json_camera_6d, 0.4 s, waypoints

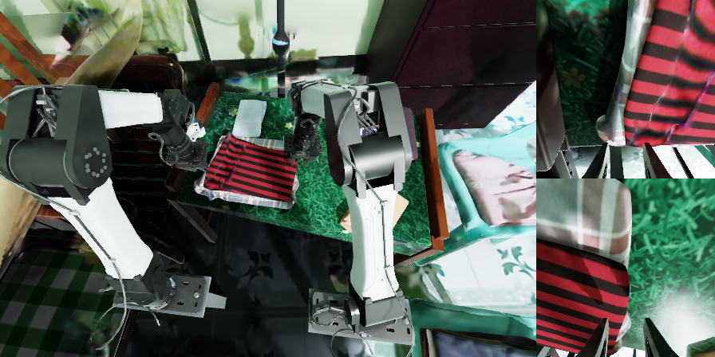R 91 -48 737, -4 56 83, 100 4 3, 33. L -203 -31 729, 19 49 85, 98 -1 -21, 33. Camera 686, -5 -49 -87
{"right": {"position": [0.091, -0.048, 0.737], "rotation": [0.018, -0.828, 0.560, 0.999, 0.040, 0.026], "gripper": 0.033}, "left": {"position": [-0.203, -0.031, 0.729], "rotation": [0.092, -0.874, 0.476, 0.977, -0.012, -0.211], "gripper": 0.033}}

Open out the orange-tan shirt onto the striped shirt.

{"right": {"position": [0.216, -0.024, 0.662], "rotation": [0.557, -0.727, 0.403, 0.828, 0.446, -0.339], "gripper": 0.034}, "left": {"position": [-0.053, -0.037, 0.675], "rotation": [0.328, -0.830, 0.450, 0.937, 0.226, -0.266], "gripper": 0.034}}
